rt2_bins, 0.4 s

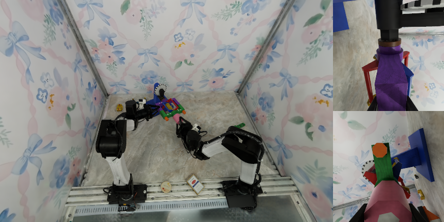R 358 4 146, 96 26 -6, -14 28 -95, 46. L 449 140 162, 48 -86 -17, 8 -16 98, 28. Camera -123 113 859, 62 -3 -78, -5 -100 1

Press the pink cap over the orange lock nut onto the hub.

0 133 129 129 128 128 128 254 128 128 128 128 128 128 194
